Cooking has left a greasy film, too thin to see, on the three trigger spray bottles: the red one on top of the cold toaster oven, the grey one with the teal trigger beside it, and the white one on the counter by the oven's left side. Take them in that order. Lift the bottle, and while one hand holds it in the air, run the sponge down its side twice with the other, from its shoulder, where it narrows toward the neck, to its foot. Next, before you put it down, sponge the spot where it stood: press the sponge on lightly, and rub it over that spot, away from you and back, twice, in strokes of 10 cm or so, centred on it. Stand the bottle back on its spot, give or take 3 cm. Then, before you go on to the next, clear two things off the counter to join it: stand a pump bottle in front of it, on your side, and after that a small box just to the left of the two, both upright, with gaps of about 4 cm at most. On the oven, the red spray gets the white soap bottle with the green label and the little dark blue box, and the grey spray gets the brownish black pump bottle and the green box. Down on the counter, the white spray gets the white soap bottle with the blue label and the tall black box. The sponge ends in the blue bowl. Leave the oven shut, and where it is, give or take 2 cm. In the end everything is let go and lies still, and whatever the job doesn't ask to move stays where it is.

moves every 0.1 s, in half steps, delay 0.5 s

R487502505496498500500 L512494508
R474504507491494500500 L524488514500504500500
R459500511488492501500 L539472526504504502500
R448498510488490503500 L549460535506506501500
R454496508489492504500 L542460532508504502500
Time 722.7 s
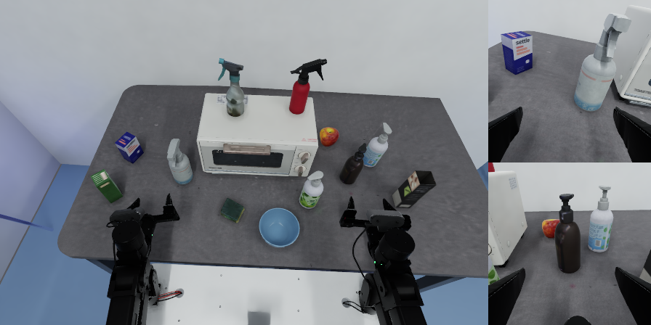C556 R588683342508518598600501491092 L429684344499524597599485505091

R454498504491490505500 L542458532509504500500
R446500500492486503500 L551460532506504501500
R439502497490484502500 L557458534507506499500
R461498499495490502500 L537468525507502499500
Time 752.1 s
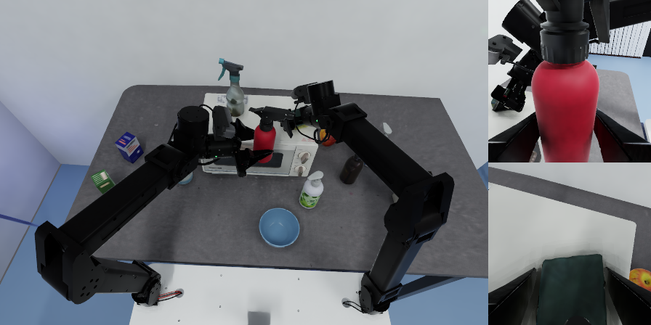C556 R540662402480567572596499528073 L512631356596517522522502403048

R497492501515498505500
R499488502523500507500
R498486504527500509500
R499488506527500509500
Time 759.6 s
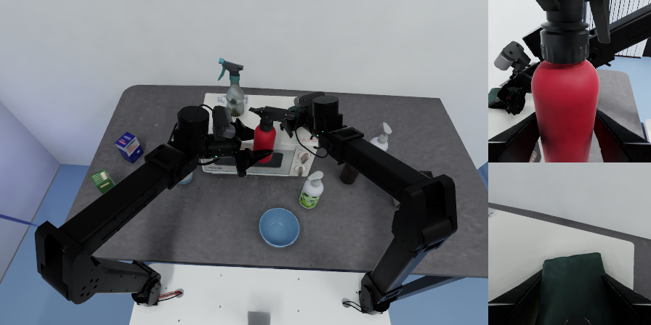C556 R539662407474543586596500529050 L512631356596517522522502403048

R491450500505496503490
R489454504511496505490
R489458504513496506490
R488456505513496504490
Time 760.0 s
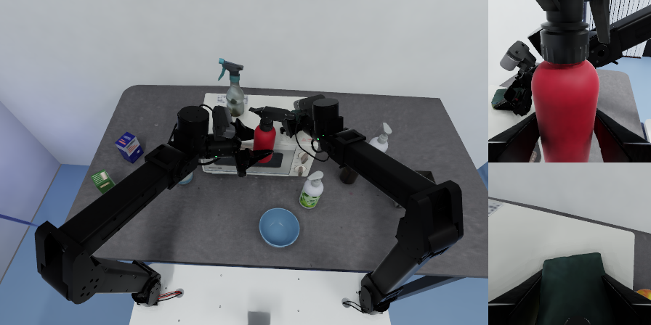C556 R539662403474548584596499530050 L512631356596517522522502403048

R488458505513496504490
R488458505513496506490
R492462507511496505490
R496476505507498504490
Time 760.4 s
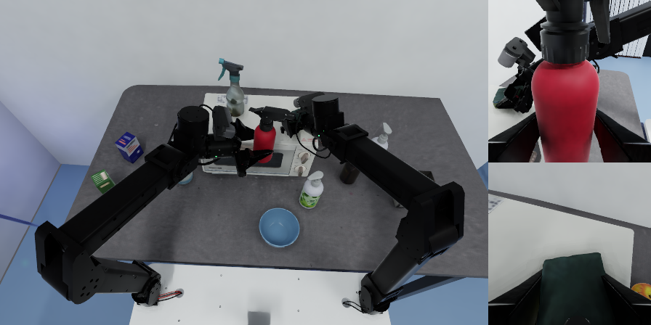C556 R539661402475551582595499530049 L512631356596517522522502403048

R496490503
R499496502
hold
hold
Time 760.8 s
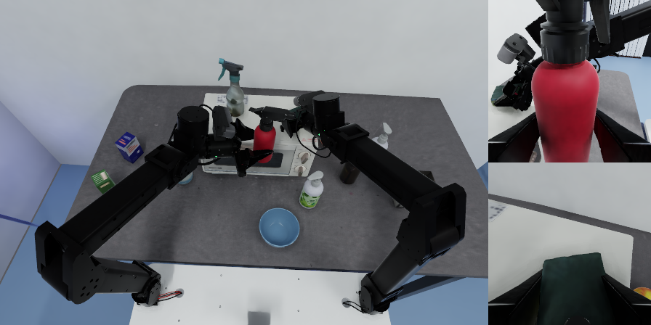C556 R538657402473547584595500531049 L512631356596517522522502403048

R499498484504496500490
R498498468506492501490
R498498445507488504490
R496498431509484504490
R496498445507488504490
R493498445509488504490
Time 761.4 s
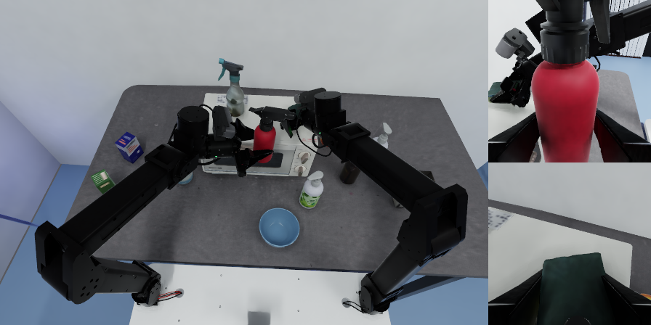C556 R538656402472545585595499532049 L512631356596517522522502403048

R494506435509488504490
R492504425509484504490
R487508427509488504490
R480514428507490504490
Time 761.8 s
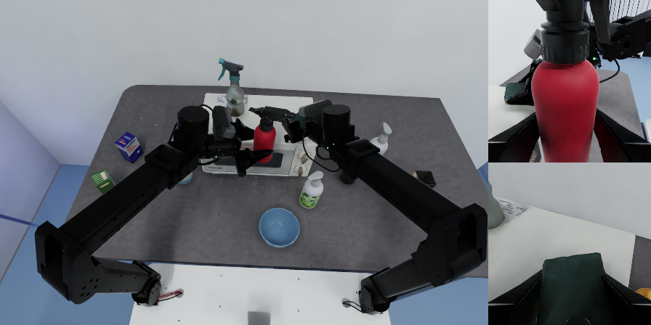C556 R538655390464539584592500540049 L512631356596517522522502403048

R478518431505492503490
R475524441 L505502509500498500490
R466530446 L511502519500494500490
R463534448499506502490 L512500526501492498490
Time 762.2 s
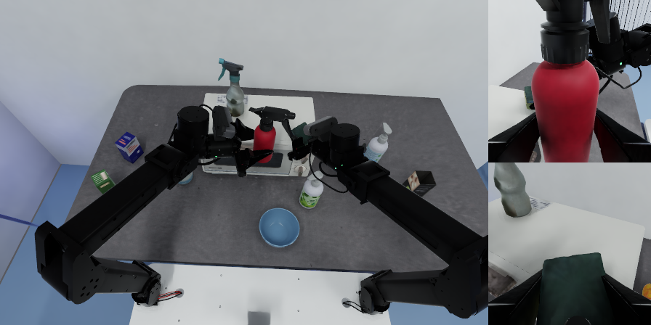C556 R536656377456534583588500547049 L512631356596517522522502403048

R460536458497508501490 L518496536501488498490
R458540468497510501490 L524496547501484498490
R457544470496510500490 L525500553501482498490
R456546476497506501490 L528500561502480496490
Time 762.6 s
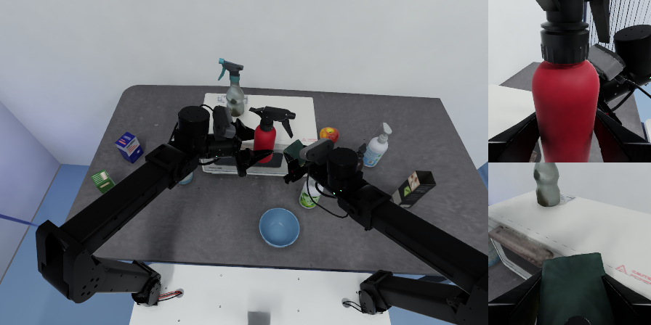C556 R529660365451531581586499552049 L513632357596518523524502403048

R452546483 L532498567502480496490
R451546487 L533496569502478496490
R472526493 L522496542501486498490
R472526498501502503490 L522496542501484498490
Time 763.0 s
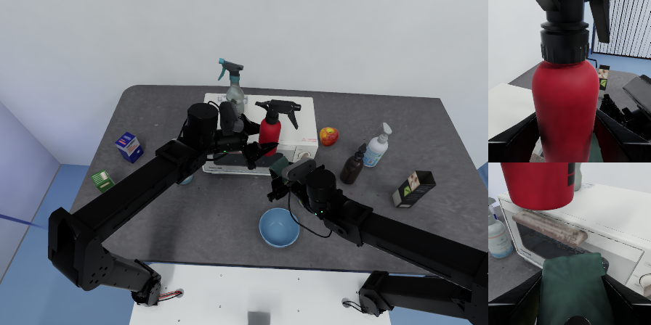C556 R518669356453533582587499550049 L517633367593518533533502406048

R458536499501498503490 L528496556501482498490
R445548495499494502490 L533502569501476498490
R442542500500494504490 L531504569501476498490
R441538507499492502490 L532502567501476498490
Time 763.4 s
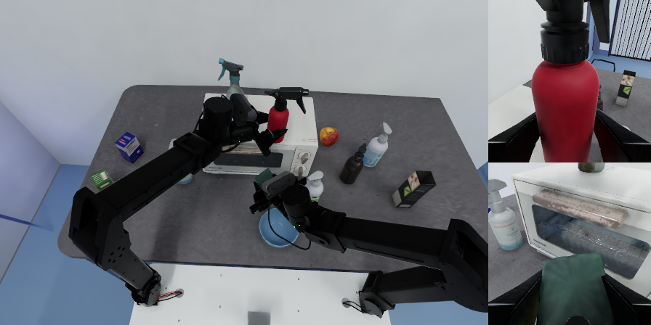C556 R510676353453533582586499550049 L522635376589517542543502410048

R441540507499490502490 L531502569502476496490
R437540505496488498490 L533504569501476498490
R437542505495486497490 L533502569501476498490
R438542508494486495490 L531502569501478498490
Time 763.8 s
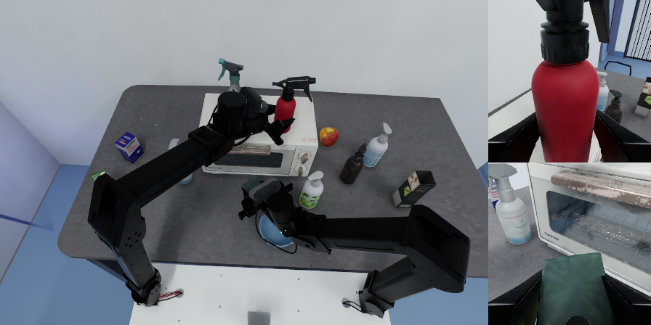C556 R499685353450534580584499554049 L528636389582517555555502417048

R441548507491486491490 L526510560498480499490
R441552507489486490490 L523516553498480499490
R449554504489488490490 L522516546498482499490
R470542501493492492490 L515510529498490499490
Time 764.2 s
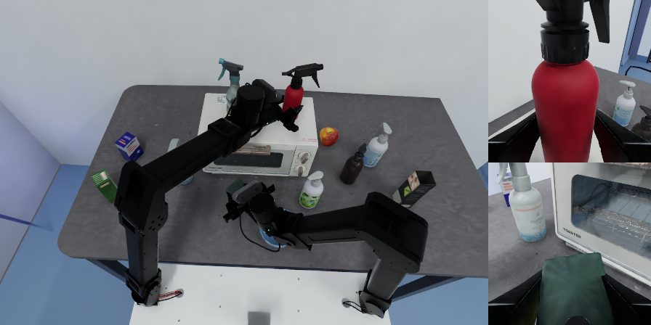C556 R488692355444535575580500559049 L534636401575516565565502424048

R485540499495496493490 L507520517497494501490
R487542500496496494490 L505526513500494500490
R489544499496496494490 L506530514
R489534499497496496490 L507526512
